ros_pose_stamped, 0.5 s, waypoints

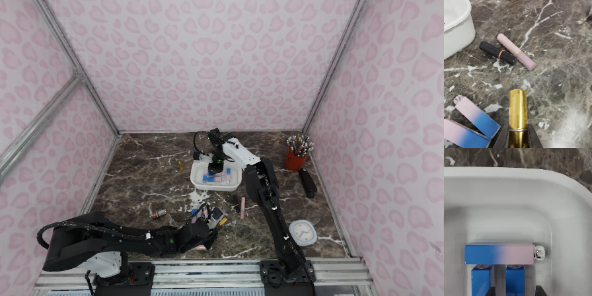R 439 -16 45, 1 33 -94, 100 -8 -1, 36. L 150 -48 77, 50 -62 -60, -76 -65 4, 17. Camera -115 -56 885, 64 -1 -77, -1 -100 1
right_pose: {position: {x: 0.4391, y: -0.0155, z: 0.0446}, orientation: {x: -0.726, y: -0.667, z: -0.118, w: 0.118}}
right_gripper: {position: 0.0362}
left_pose: {position: {x: 0.1502, y: -0.0477, z: 0.0774}, orientation: {x: 0.815, y: -0.368, z: 0.399, w: 0.203}}
left_gripper: {position: 0.0168}

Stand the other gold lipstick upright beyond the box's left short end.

right_pose: {position: {x: 0.3917, y: -0.0486, z: 0.1712}, orientation: {x: -0.831, y: -0.536, z: -0.114, w: 0.092}}
right_gripper: {position: 0.0374}
left_pose: {position: {x: 0.2047, y: 0.0051, z: 0.1663}, orientation: {x: 0.915, y: -0.139, z: 0.293, w: 0.240}}
left_gripper: {position: 0.0000}
